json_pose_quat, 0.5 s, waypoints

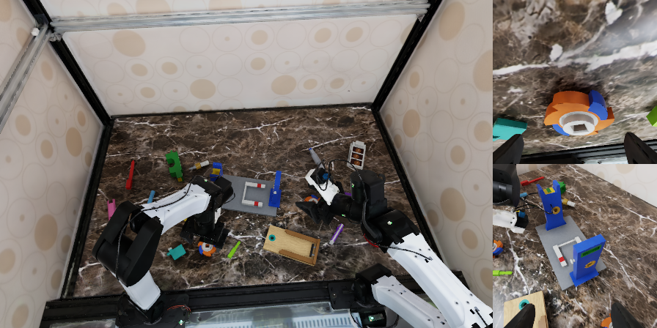R 238 -146 199, 56 64 -52, 75 -66 0, 63. L 171 155 43, -26 11 -96, -35 -94 -1, 87. Camera -113 46 927, 54 -4 -84, -7 -100 0
{"right": {"position": [0.238, -0.146, 0.199], "rotation": [0.202, -0.792, -0.362, -0.447], "gripper": 0.063}, "left": {"position": [0.171, 0.155, 0.043], "rotation": [0.031, -0.975, 0.173, 0.140], "gripper": 0.087}}

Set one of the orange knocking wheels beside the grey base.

{"right": {"position": [0.238, -0.146, 0.200], "rotation": [0.202, -0.792, -0.363, -0.448], "gripper": 0.064}, "left": {"position": [0.174, 0.149, 0.022], "rotation": [0.018, -0.976, 0.176, 0.125], "gripper": 0.088}}
